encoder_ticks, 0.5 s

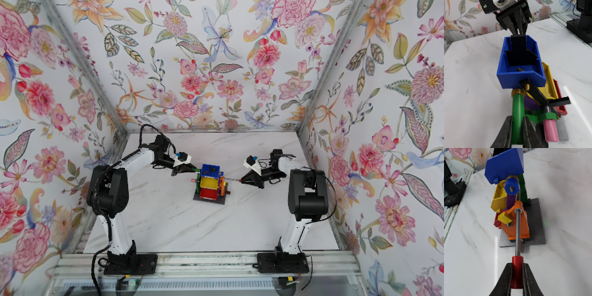R joints -2 108 68 -54 -62 -75, 324 -168 120, 1 88 -47, 95 -16 -28, 13. L joints -12 114 84 -45 64 84, 363 72 157, -8 -90 -42, -97 17 -16, 13. Camera -120 -61 901, 64 0 -77, -1 -100 0
2020,3272,2820,1437,1342,1190,13,1911,3341,2998,1536,2781,3003,13

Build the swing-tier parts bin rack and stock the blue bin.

2056,3240,2789,1527,1355,1278,0,1911,3344,2999,1530,2793,3005,0
